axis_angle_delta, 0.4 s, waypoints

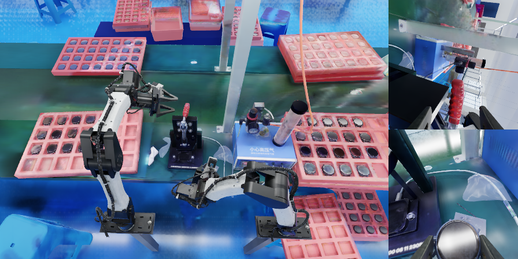R 219 -9 57, 89 -15 -44, -23 -96 -14, 51. L 396 138 279, 11 -95 -28, 20 -26 95, 55. Camera -196 35 978, 56 2 -83, 3 -100 0

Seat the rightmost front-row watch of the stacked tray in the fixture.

right position: 0.1 0.4 1.6; rotation: 0.86 -0.51 0.03 2.8; gripper: 4.8
left position: 0.0 0.0 0.0; rotation: 0.97 -0.17 0.18 0.1; gripper: 5.2
